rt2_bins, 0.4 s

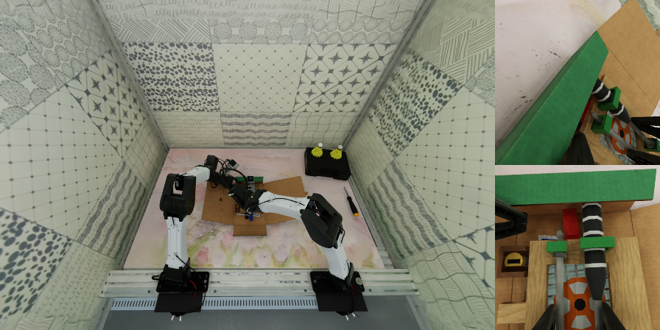R 351 38 55, 62 -1 -79, -2 -100 0, 38. L 433 93 58, 4 -88 -48, -70 -37 62, 0. Camera -94 53 859, 63 0 -77, 0 -100 0

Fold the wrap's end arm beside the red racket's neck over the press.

0 128 128 128 128 128 129 184 128 128 128 127 127 129 255
